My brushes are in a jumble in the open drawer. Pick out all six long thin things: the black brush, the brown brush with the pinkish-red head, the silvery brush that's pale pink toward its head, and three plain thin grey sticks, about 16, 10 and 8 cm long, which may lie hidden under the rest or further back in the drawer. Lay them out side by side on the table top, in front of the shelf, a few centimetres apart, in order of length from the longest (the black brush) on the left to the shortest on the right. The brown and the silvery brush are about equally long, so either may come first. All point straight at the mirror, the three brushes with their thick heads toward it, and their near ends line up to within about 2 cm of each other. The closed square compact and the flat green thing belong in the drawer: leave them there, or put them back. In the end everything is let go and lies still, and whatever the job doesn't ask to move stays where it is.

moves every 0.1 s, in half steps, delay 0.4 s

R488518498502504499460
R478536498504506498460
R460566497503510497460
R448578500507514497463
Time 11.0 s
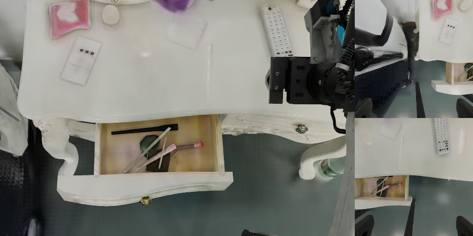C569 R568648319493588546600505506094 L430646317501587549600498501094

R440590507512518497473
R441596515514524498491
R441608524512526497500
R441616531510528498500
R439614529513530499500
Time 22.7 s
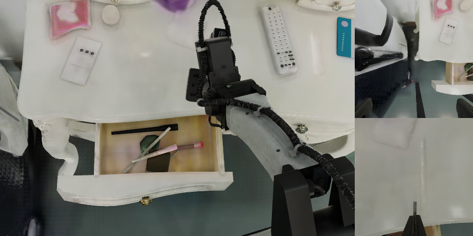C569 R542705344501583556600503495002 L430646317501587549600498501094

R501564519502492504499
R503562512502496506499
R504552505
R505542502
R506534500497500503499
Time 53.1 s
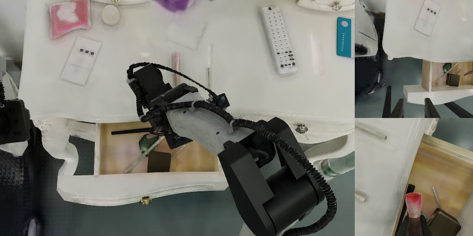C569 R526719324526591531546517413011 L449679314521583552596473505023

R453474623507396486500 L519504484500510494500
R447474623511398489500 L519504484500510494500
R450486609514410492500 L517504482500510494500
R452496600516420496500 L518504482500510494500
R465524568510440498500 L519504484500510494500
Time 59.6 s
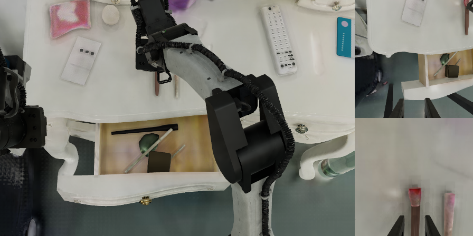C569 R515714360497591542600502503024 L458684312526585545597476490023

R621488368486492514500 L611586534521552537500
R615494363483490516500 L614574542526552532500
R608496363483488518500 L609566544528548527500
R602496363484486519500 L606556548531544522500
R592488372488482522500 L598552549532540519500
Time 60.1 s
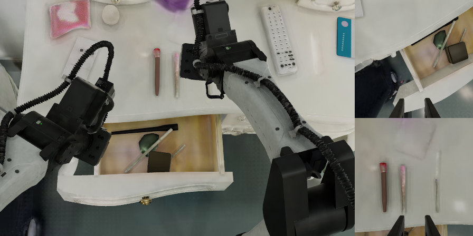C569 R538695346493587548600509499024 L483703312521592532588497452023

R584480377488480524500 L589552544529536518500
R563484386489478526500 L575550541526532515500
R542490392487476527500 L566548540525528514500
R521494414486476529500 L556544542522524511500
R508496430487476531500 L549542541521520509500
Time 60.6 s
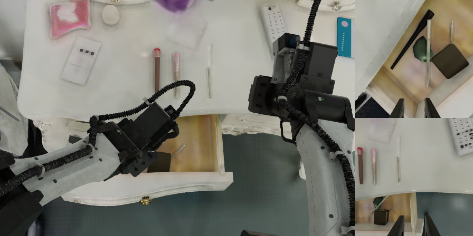C569 R567684327487584553598517496024 L505719314515593535564518426023

R485506452488478529500 L538538541518516508500
R469518467485482528500 L531534539516512507500
R463516478490486519500 L520530539514508503500
R470510484492490512500 L514528540512506502500
R475510486494494511500 L506520530510504503500
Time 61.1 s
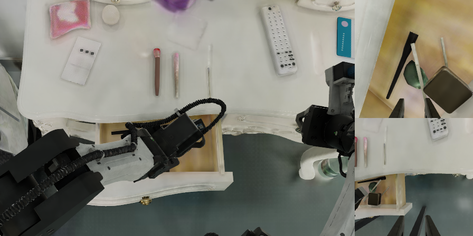C569 R584679313481583552597524499024 L517729318514590540548530417023

R475510486492494512500 L502514525507500501500
R475510486492496512500 L495508509503500501500
R472510485492496512500 L490506496498500501500
R474510485490496513500 L489508494
R476510484490496513500 L488506496
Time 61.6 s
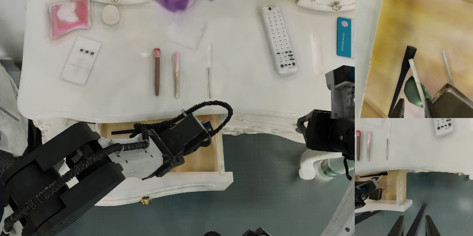C569 R584680312477583551597525503024 L521733321514589543541535416023

R476510484490496513500 L486508497
R475510486492496512500 L488508496
R475510486492496512500 L486506497
R477510486492498512500 L486508497
R476510484490498513500 L486508497
R474510485490498513500 L486508497
R474510485490498513500 L486508497
R476510484490498513500 L488508496
R476510484490498513500 L490506497
R476510484490498513500 L495502498
R474510485490498513500 L496502500
R476510484490498513500 L496502500
R478510488492498512500 L496502500
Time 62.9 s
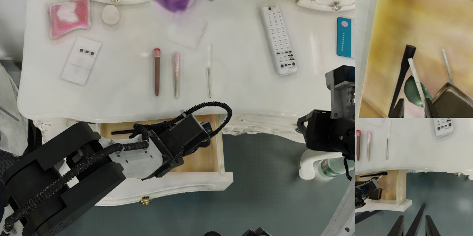C569 R584680312477583551597525504024 L520734321514589543540535415023

R478510488492498512500 L496502500
R478510488492498512500 L496502500
R478510488492498512500
R478510488492498512500
R478510488492498512500 L503496503
R481508490494498511500 L503496503
R484508493495498509500 L503496501
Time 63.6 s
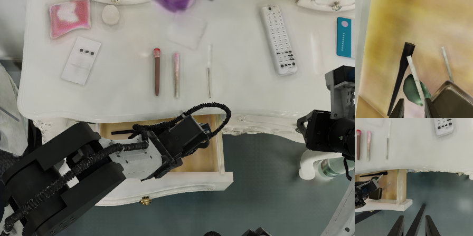C569 R584680311477583550597525504024 L520734321513589543540535415023

R490506496497498508500 L501496502
R490506497498498505500 L501498502
R493506499 L503498501
R494506500 L503496503
R494506500 L503496503
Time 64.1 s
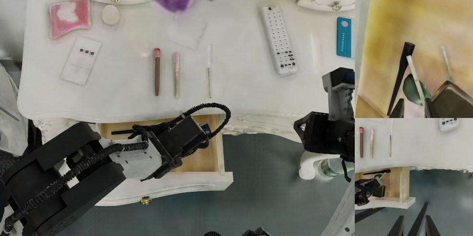C569 R582680310474584549596528504024 L520734321513589543540535415023

R495506498 L503496503
R495506498 L503496503
R496506500 L503496501
R496506500 L503496501
R496506500 L503496501
R496506500 L503496503
R496506500 L503496503
R496506500 L507516512497506499500
R497506499 L513534521497512499500
R497506499 L515546531498514501500
R497506499 L514558535501514502500
R499508498 L516562528501512502500
R499508498 L517558521502510499500
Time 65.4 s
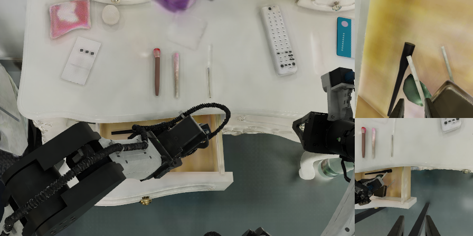C569 R581680310473583549596529504024 L520734321514589543539535415023

R499508498 L515548515501506497500
R499508498 L511540511
R499508498 L508528510
R499506498 L507526506
R499506498 L502514506501500502500
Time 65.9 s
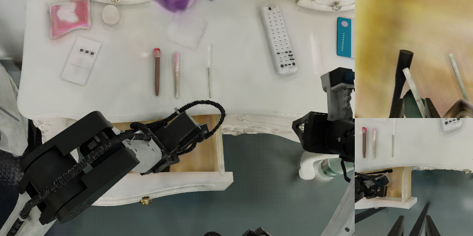C569 R581680310473583549596529504024 L520743325516589542533535412023

R499504498 L499504509503500503500
R499504498 L499506507
R499504498 L500506506
R499504498 L500506506
R499504498 L500506506
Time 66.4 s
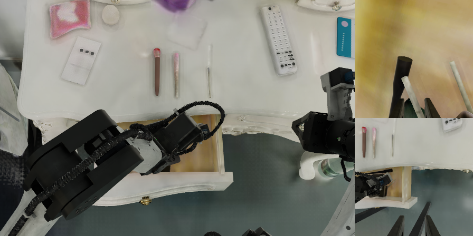C569 R581680310472583548595529504024 L522745326518588543533536413023

R498504496 L500506506
R498504496 L500506506
L500506506
L500506506
L500506504
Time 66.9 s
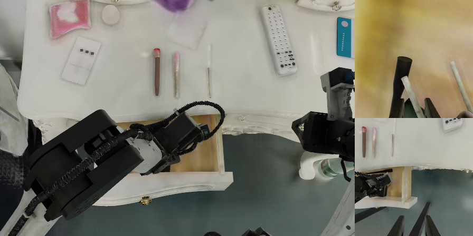C569 R581680310472583548595530504024 L522745326518588543533536413023

L497508503
L496508502
L496506500
L496506502
L496506500
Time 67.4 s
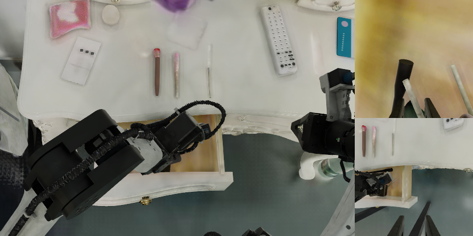C569 R581681310472583548595530504024 L522744326518588544533536413023

L496506502501498502478
L496506500499498503478
L494506500499498503492
L494506500
L494506500
L493506499
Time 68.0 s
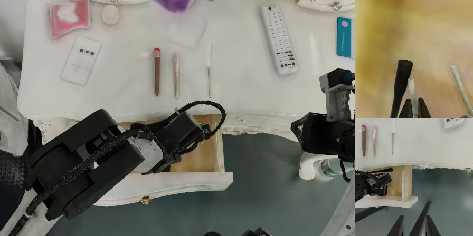C569 R581681310472583547595530504024 L522745326518588544533536413004

L493506499
L493508499
L493508499
L493508499
L493508499
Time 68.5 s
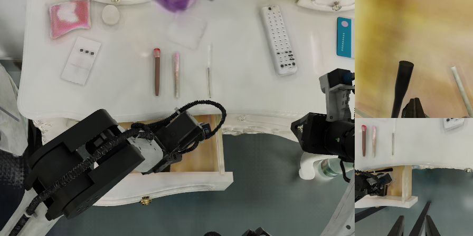C569 R581681310472583547595530504024 L523744327519588544533536413000

L493508499
L493506499
L493504499
L493502499
L493502499
L493502499
L493502499
L493502499
L495502498
L494502496
L496502495
L496502495
L496502495
L497478488496502500500
L501456480491504499500
L498428458485504500500
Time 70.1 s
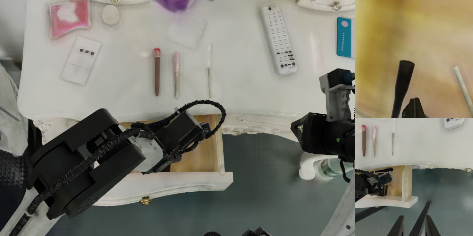C569 R581681310472583547595530504024 L522745327518588544533537413000

L501396439479506496500
L504376420471512497540
L497380402461518501540
L485412379452522509540
L475434364443526515532
L465458357440526518524
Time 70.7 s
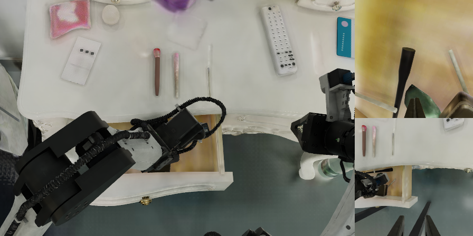C569 R581681310472583547595530504024 L520738324515591539532534411008

L464472359443528519508
L463512373448524517500
L464548385455522516500
L474562416465516510500
L475574433473512509500
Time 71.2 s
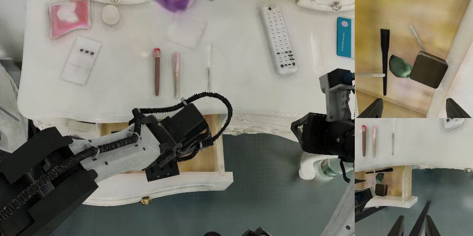C569 R581681310472583548595530504024 L518725311512597519523516404070

L486562450480508504500
L500544463487506499500
L510524472491506493467
L509514470491506495468
L505506470490506496483
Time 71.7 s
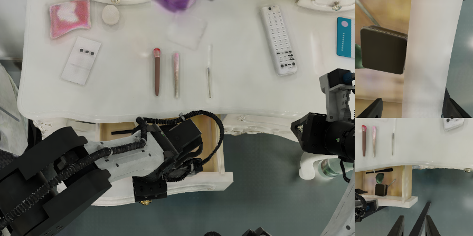C569 R581681310472583548595530504024 L511734297501600497514497401071

L502504478495504498494
L506496474496502495494
L512486471499500492493
L511488459499500492490
L511488448499500492504
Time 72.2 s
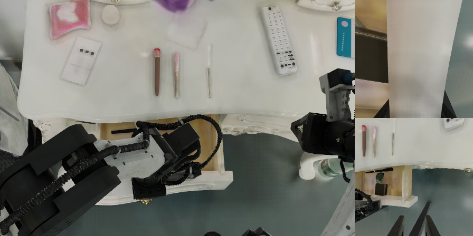C569 R581681310472583548595530504024 L511738296502600495514494401045

L513488441497500493500
L512488439498500494500
L511488442498500494490
L512488439497500493490
L511488443499500492504
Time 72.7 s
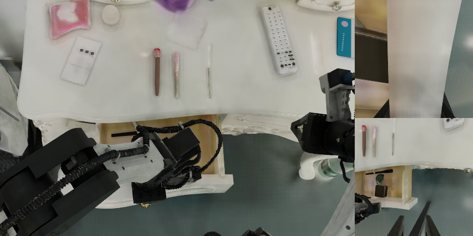C569 R581681310472583548595530504024 L511738293502600495514494401045

L511488448499500492500
L510488457499500492490
L509488464499500492490
L509488470499502492504
L509488475499502492500
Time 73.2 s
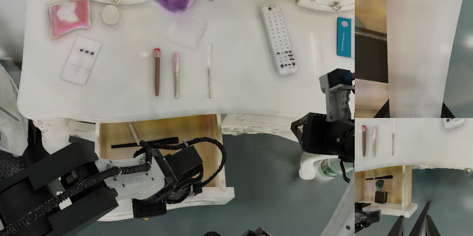C569 R581681310472583548595530504024 L512738286502600495514494401045

L511488478497502493527
L511488478499502492527
L509488479498502494516
L504488479
L502488480
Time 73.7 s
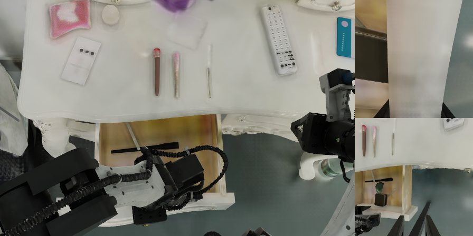C569 R581681310472583548595530504024 L512738283502600495514494401045

L501488480
L500488478
L499488481
L502462484
L505434487
L503418486
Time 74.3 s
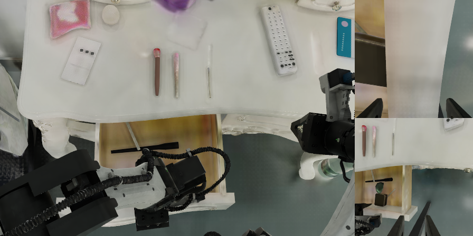C569 R581681310472583548595530504024 L513738283504600496514495401071

L503412486
L497436482
L489462479493500503500
L486484482495502504500
L489492489499504503500
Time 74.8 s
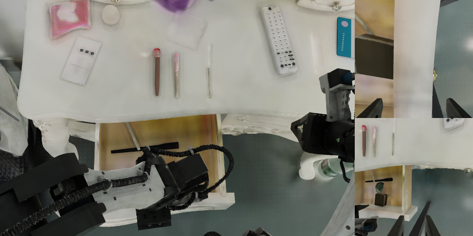C569 R581681310472583548595530504024 L514733283505600496513496401071

L492492490
L492492490
L493492488
L494492490
L494492490
